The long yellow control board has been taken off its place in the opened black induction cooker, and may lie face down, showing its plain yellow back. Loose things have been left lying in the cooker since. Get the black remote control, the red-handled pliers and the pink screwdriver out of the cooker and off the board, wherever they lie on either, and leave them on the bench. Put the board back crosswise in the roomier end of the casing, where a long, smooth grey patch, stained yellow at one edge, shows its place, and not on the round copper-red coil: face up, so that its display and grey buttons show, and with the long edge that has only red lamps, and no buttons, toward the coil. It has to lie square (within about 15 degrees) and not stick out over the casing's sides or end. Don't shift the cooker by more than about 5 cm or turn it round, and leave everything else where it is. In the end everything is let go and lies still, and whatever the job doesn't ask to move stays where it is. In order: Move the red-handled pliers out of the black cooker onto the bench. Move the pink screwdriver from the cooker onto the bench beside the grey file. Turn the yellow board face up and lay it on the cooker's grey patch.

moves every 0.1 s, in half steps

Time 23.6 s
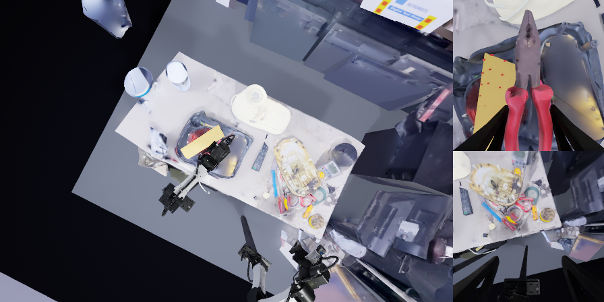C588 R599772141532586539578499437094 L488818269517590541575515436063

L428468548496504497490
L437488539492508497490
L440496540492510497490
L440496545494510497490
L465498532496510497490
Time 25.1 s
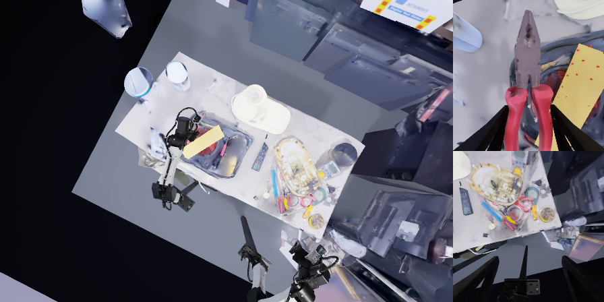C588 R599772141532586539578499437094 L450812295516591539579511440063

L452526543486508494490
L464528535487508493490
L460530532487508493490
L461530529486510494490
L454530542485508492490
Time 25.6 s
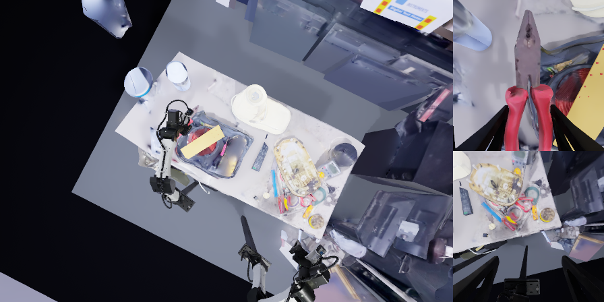C588 R599772141532586539578499437094 L440812303517592536579510439063

L466530531487508493490
L462546527485506492490
L465558523482508491490
L459566535484508490490
L456582536484506490490
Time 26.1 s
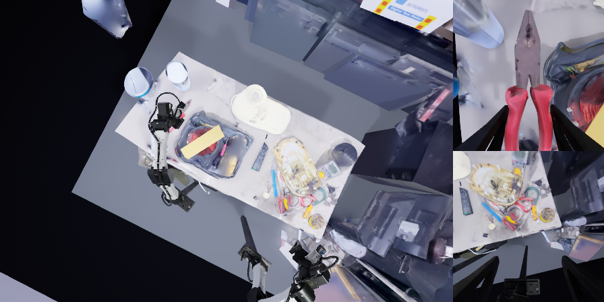C588 R599772141532586539578499437094 L427815313516592534580508440063

L457594529484504490490
L466600526483506489490
L486578516487506489490
L491580518489506488490
L491582518492506488490
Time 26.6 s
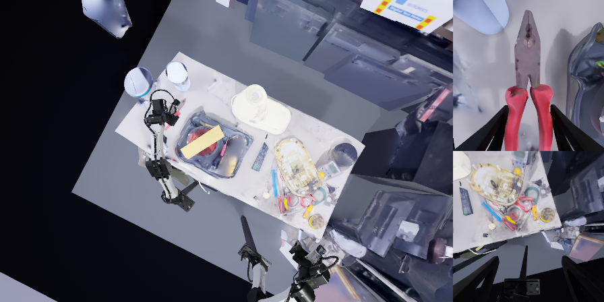C588 R599772141532586539578499437094 L419826316516594529581504441063

L489590526492506488490
L488586524493506490490
L495582516494504489490
L505570509497506490490
L513566507499506489490
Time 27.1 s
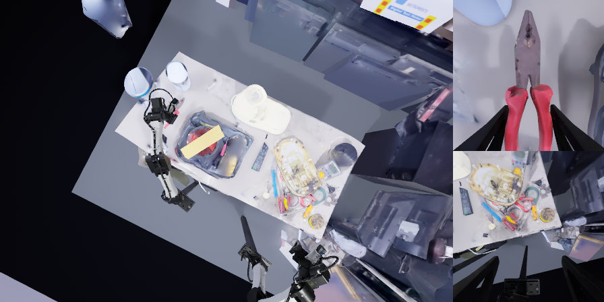C588 R599772141532586539578499437094 L415836321517594529581504441063

L515574499496506488490
L516580492492506488490
L517572489490506489490
L515568490490504489490
L517570489490504489490
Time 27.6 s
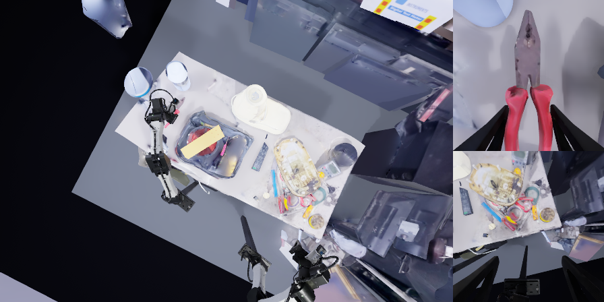C588 R599772141532586539578499437094 L415838322517594531580505441063

L518576486489504488490
L517580485487504489490
L517578485487504489490
L517570485489504488490
L517564485489504488490
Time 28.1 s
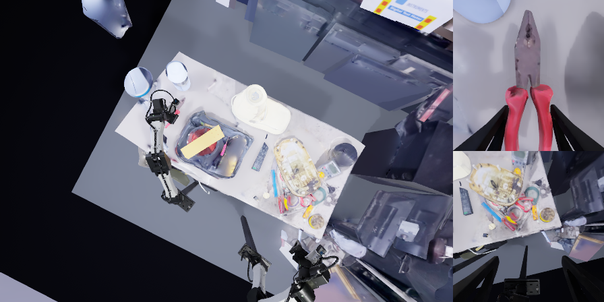C588 R599772141532586539578499437094 L415842322517594530580505441063

L517560485489504488490
L517556485490504489490
L517558485490504489490
L516558483487504489490
L516554483487504489490
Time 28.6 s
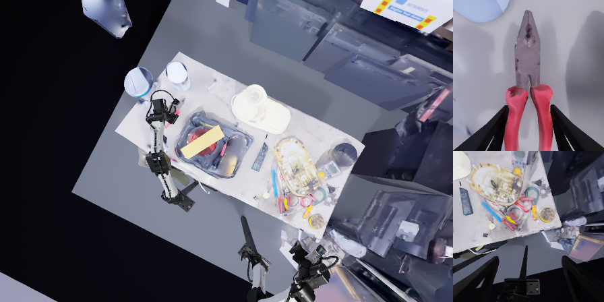C588 R599772141532586539578499437094 L415842322517594531580505441063

L517554485487504489490
L516554483487504489490
L517554485487504489490
L517552485487504489490
L517552485487504489490
L517552485490504489490
L517552485490504489490
L517552485490504489490
L516552483487504489490
L516552483487504489490
L514548484488504490490
L512542485491504491490
L512536485491504491490
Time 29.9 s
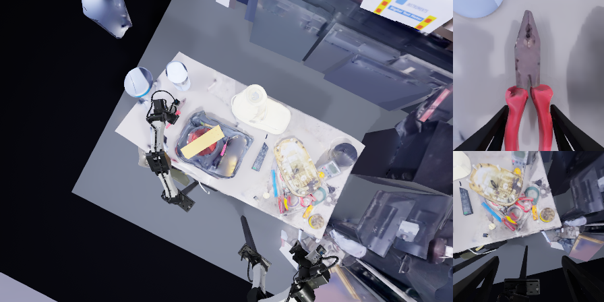C588 R599772141532586539578499437094 L416845322518594529580503440063

L512536485491504491490
L511534486492504493490
L511534486492504493490
L511534486492504493490
L511534486492504493490
L511540486492504493490
L510540488492502493490
L506538490493502495490
L504530495
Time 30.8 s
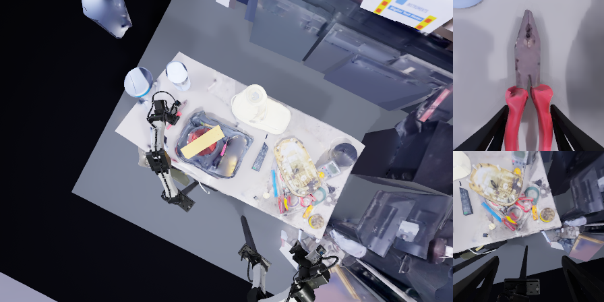C588 R599772141532586539578499437094 L416848320520594527579500439063

L504526495
L504526495
L503526494
L504524491
L503524492
L503526492
L504526491
L504524491
L504526491
L503524492
L503524492
L503526492
L503526492
L503524492
L504524491
L504524491
L503524492
L504526491
L503526492
L504526491
L504524491
L503526492
L503526492
L503524492
L504524491
L504524491495500498518
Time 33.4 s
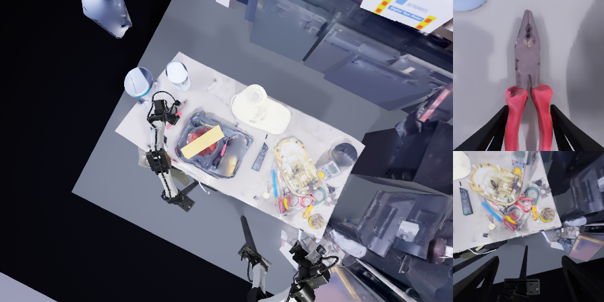C588 R599772141532586539578499437094 L417848321521594528579500439063

L503524492495500498518
L503524492495500498517
L503526485492500497500
L502528483490500498500
L503528480490500498500
